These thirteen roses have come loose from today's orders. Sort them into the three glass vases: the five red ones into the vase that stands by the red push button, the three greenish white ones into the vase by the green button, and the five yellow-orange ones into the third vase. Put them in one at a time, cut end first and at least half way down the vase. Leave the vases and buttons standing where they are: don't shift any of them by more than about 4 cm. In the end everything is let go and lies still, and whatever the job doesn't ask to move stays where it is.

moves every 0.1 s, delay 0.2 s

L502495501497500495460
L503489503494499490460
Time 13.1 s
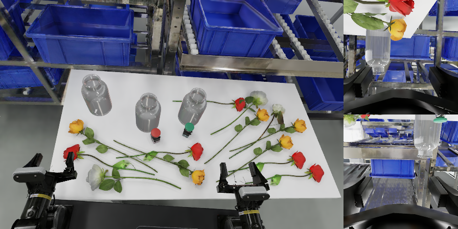C561 R575660295496512599400502495086 L426676302494531595400504493086

L506483506490498484460
L509469511490497480478
L511464517490495478491
L512468520488493476500
L514475523486491477500
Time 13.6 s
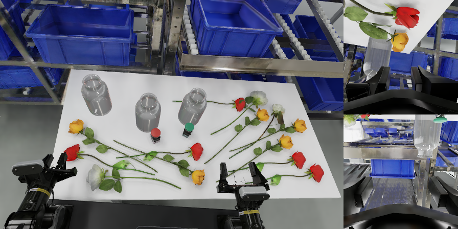C561 R575660295496512599400502495086 L427677302497549587402517487031

L515480525484490477500
L515485527483488480500
L515489528482488482500
L517494528481486483500
L517497528481486485500
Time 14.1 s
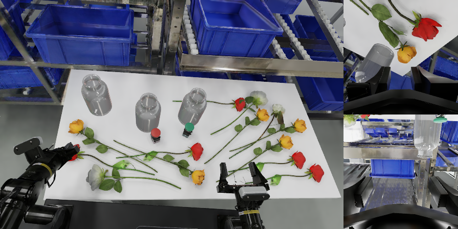C561 R575660295496512599400502495086 L433675308504573568414537465030

L519502527480484486500
L521506526479483488500
L522511524479482490500
L523514522478481492500
L522516518479481494500
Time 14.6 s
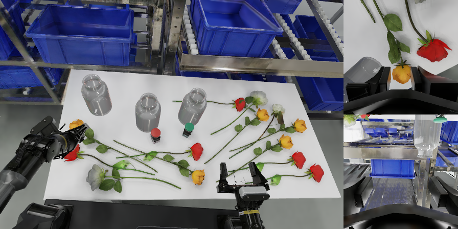C561 R575660295496512599400502495086 L440681317505592540430531436030

L521516515480482496500
L519515511482484498500
L518513508484485499500
L515509504486487500500
L513505501488489500500
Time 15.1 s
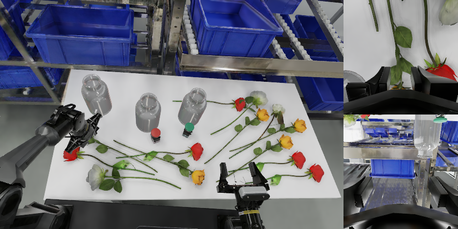C561 R575660295496512599400502495086 L448693324502599512448511415030

L509497499493493500500
L506491498496496500500
L504486497
L503485497
L502485497
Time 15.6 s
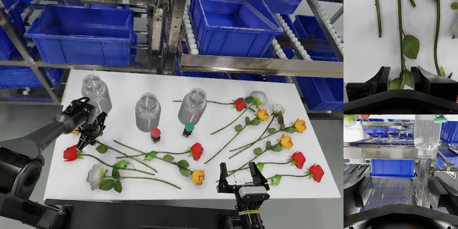C561 R575660295496512599400502495086 L451699325500600501457501410030

L502485497
L502488497
L501490497
L501493498
L500497499
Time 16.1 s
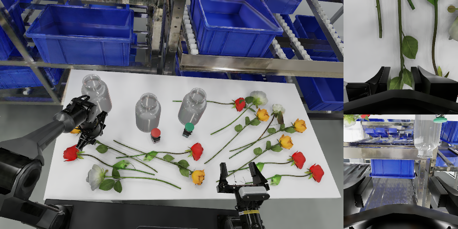C561 R575660295496512599400502495086 L451697325500600499458499409030

hold
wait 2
L500507500
L500514501
L500522501
L500528500
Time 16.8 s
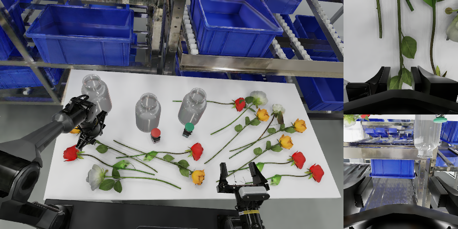C561 R575660295496512599400502495086 L451695324500600499458499409030

L500524499
L500522499
L500520499
L500520498
L499518498
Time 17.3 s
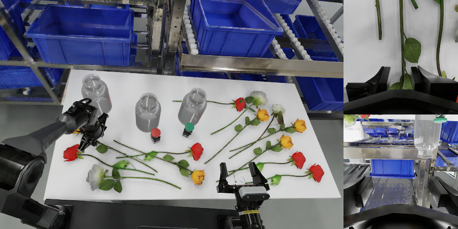C561 R575660295496512599400502495086 L452702325500600500458500409030

L499517498
L499517497
L499514497
L499514498
L499514498
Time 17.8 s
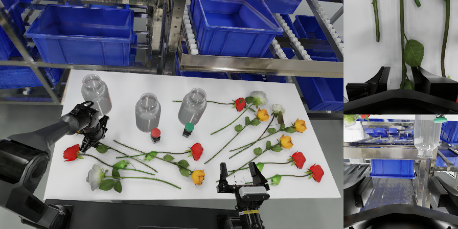C561 R575660295496512599400502495086 L452706325500600500458501409030

L499512497500500500470
L499510497500500500470
L499508497499500500485
L499507497
L499507497
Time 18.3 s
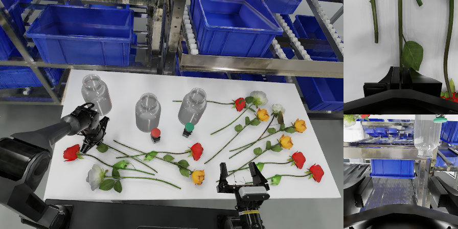C561 R575660295496512599400502495086 L452708325501600501458501409003

L499507497
L499507497
L499506496
L499506496
L499506496
L499506496
L499506496
L499506496
L499506496
L499506496
L500487499499500500500
L501468501500500500500
L491447504502498501500
L481430508504497503500
L472424520511499504500
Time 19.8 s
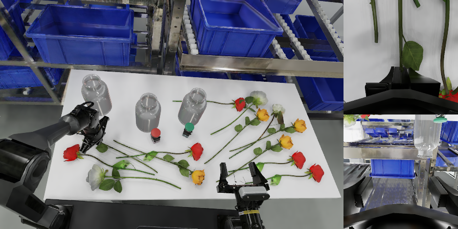C561 R575660295496512599400502495086 L452705325500600500458500409001

L466423530516501505500
L469424541522506505500
L474423547526510506500
L482422549529515506500
L487420549531517507500
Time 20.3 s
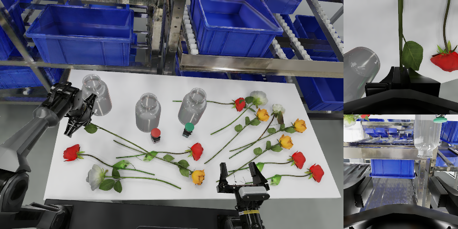C561 R575660295496512599400502495086 L444677336499598517458515410000

L492418548532519508500
L496415548534520509500
L498412544534520511500
L500408541535520512500
L501405536536519513500
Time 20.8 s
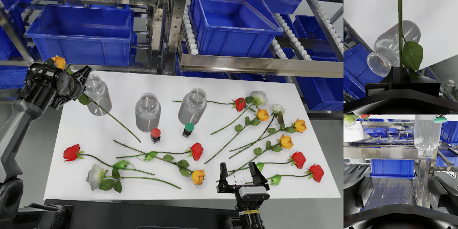C561 R575660295496512599400502495086 L442652353502588548437538432000

L501401533537519514500
L502399528538518515500
L502396524538517516500
L501397519538515518500
L500396516539514519500
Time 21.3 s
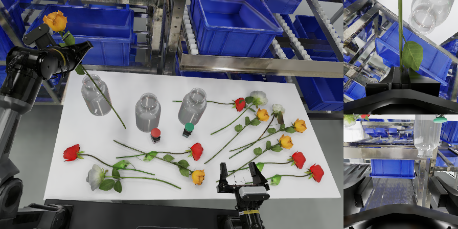C561 R575660295496512599400502495086 L444626366508567574416544468000

L498403514537511521500
L497407512536510522500
L496419511532507521500
L495427510529505520500
L495437509526503517500
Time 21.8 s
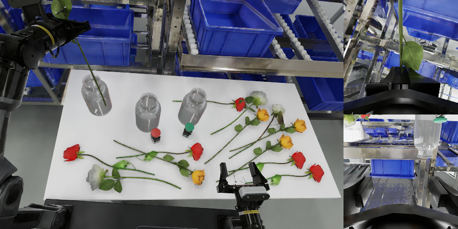C561 R575660295496512599400502495086 L445600372512542590404527500000

L494442507524502515500
L494448503521501509500
L494452499519500505500
L495455497518500502500
L496455496517500501500
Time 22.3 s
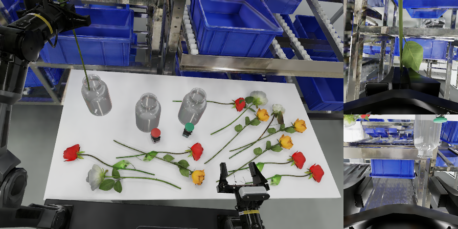C561 R575660295496512599400502495086 L444593377512533594401508510000

L496456496516499500500
L497457495516499500500
L497462496515499500500
L498471497511499500500
L498478496508500500500
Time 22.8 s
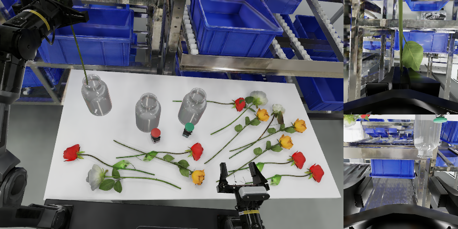C561 R575660295496512599400502495086 L444588377512527596401506510000

L498486496505500500500
L499493497
L501498499
hold
L501502501
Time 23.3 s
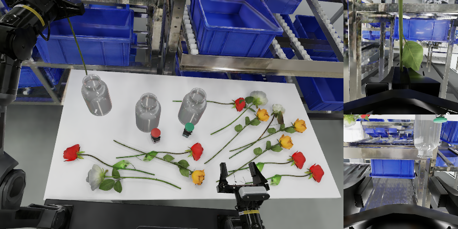C561 R575660295496512599400502495086 L443581376511518598401506510000

L500502501
L500502501
L500503501
L501502501
L501502501
L500502501
L500502501
hold
L501502501
hold
L500508504
L500514507501500499500
L500522508
L501524506
L500524503
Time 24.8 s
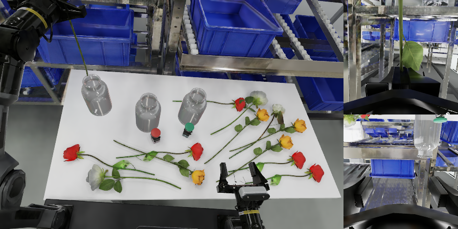C561 R575660295496512599400502495086 L443585378511519598401506510000

L499522500502499499500
L498525500
L496528501501499499500
L496533501500499499500
L496536501499499499500
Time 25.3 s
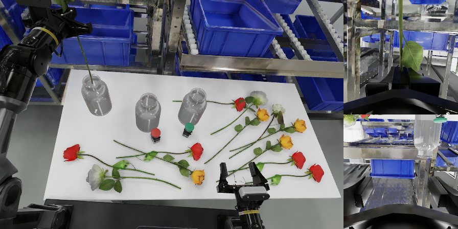C561 R575660295496512599400502495086 L443599380511520597401507510000

L498528500
L499528500
L499530499500500499500
L500528499
L500530498500500499500
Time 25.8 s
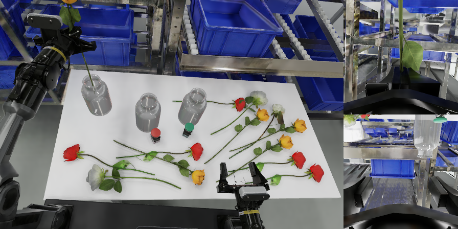C561 R575660295496512599400502495086 L443615381510523597401508509000

L501530498500500499500
L501528498
L501524498500500499500
L501521498
L501518499
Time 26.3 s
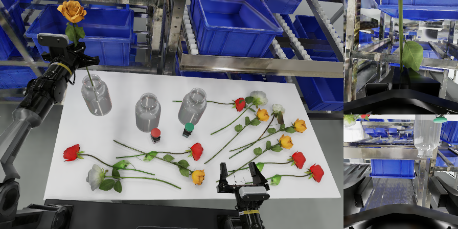C561 R575660295496512599400502495086 L442629380510525596401509508000

L502516500499500499500
L502512500
L503512500
L503512500
L503513501
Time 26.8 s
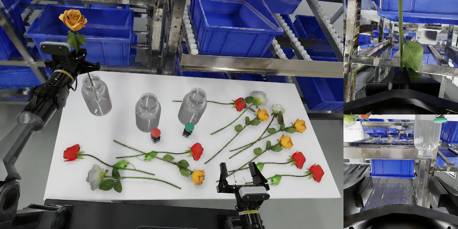C561 R575660295496512599400502495086 L442634379510525596401510507000

L504513501
L504513500499501500500
L504510500
L504507500499502500534
L504505501499501500534
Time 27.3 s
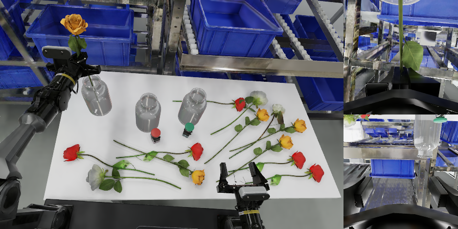C561 R575660295496512599400502495086 L442638378510525596401511507000

L503505501499501500522
L502505501
L503505501
L502504501
L502503500
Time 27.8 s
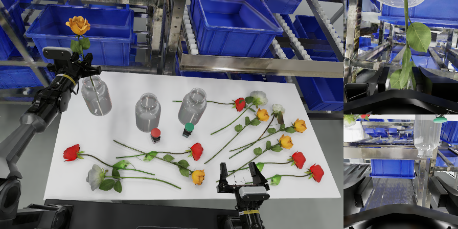C561 R575660295496512599400502495086 L442639378510525596401511508033

L502502500
hold
hold
hold
hold
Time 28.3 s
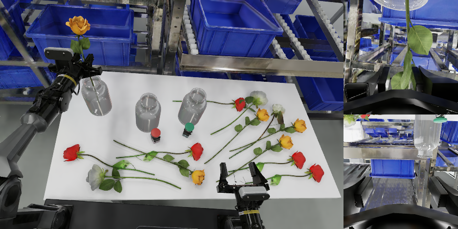C561 R575660295496512599400502495086 L443639379511526596401511508033

L498495485
L497491471
L502485453498502502500
L508481442496504504500
L531490455493511509500
L551501472490518514500
L565511488489523519500
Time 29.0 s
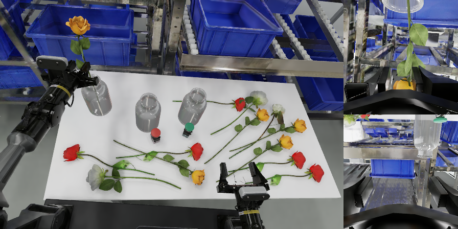C561 R575661295496512599400502495086 L445634364514527595401508512033

L570511494490525520500
L572514496491526519500
L573518495491526518500
L573521491492526518500
L573522487493526517500
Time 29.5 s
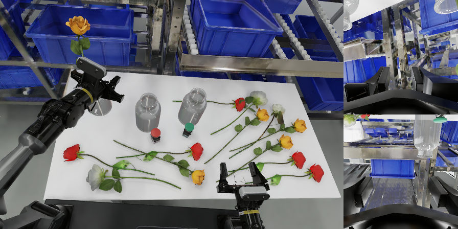C561 R575661295496512599400502495086 L472637357535543583412486545033

L570524481493527517500
L568526477493527517500
L564530472492527517500
L560534468492527517500
L552540464490526518500
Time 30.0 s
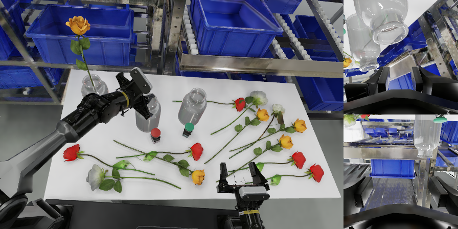C561 R575661295496512599400502495086 L501647350551559563442470576033

L546545461489525518500
L536550457487524519500
L529553455486524519500
L521555452485523520500
L516555450484523521500
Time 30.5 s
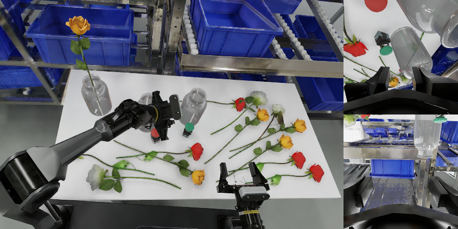C561 R575661295496512599400502495086 L521666335552577537482468593033

L510551449484522520500
L504547449484521519500
L499539453485519517500
L495533455485517516500
L493525460486513514500
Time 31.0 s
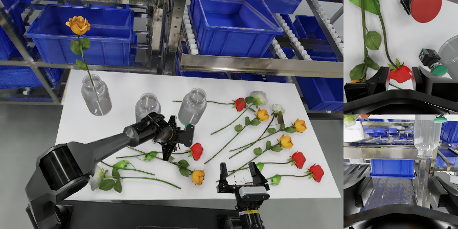C561 R575661295496512599400502495086 L528689319536593511518482597033

L491519463487511512500
L490509472489507509500
L490502479491504507500
L490497483492502505500
L490495484492501504500
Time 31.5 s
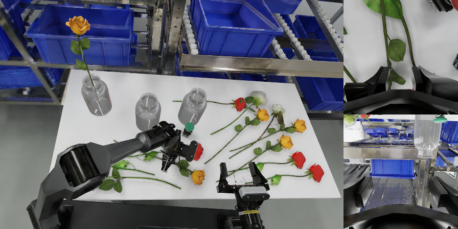C561 R575661295496512599400502495086 L528699310524597499535492593033

L490496484492501504500
L490496484492501504500
L490496486493501504500
L492496489495501503500
L493496493497500503500
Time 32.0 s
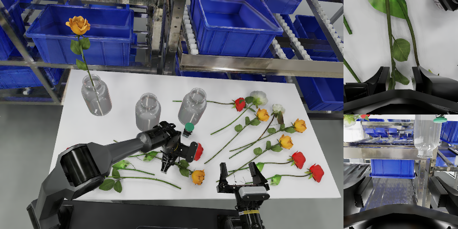C561 R575661295496512599400502495086 L527699308522597496536496593033

L496496496
L498498498
hold
hold
hold
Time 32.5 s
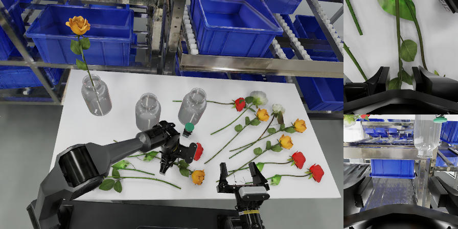C561 R575661295496512599400502495086 L525698306520598492536500593033

L502507500
L505515498
L506520498500501500500
L507524498
L505524498
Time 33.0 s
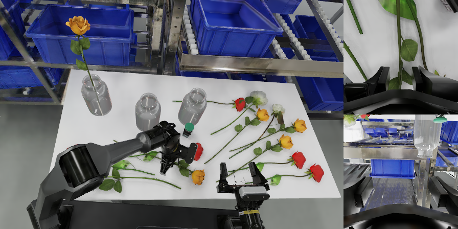C561 R575661295496512599400502495086 L526699306520598493536500593033

L504522497
L503520497
L502519497
L501518497
L501517497
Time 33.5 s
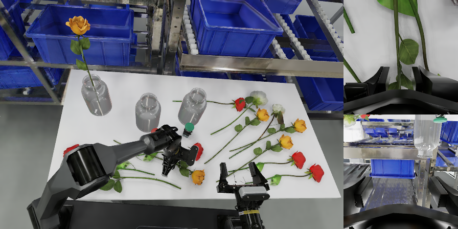C561 R575661295496512599400502495086 L528704306521598493536499593033

L501518497
L501516497
L500513497499501500467
L499510497499501500467
L499509498500501500481
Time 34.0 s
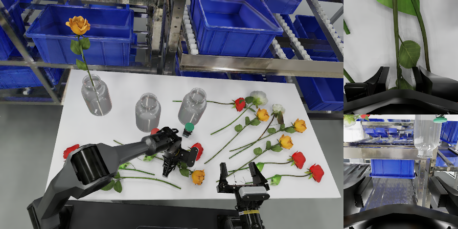C561 R575661295496512599400502495086 L529707305521598493536499593026

L499509498
L499509498
L499509499
L499508499
L499508498
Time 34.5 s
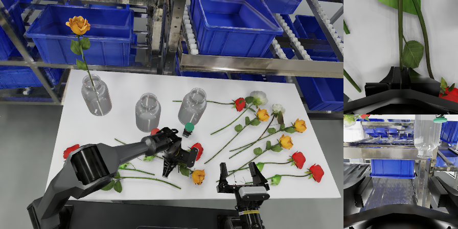C561 R575661295496512599400502495086 L529707305521597493536499593001

L498508498
L498508498
L498508498
L498508498
L498508498
L498508498
L498508498
L497488500
L496468501500500500500
L495445505500494496500
L495425511500486492500
L495420525503478487500
L495422535504473484500
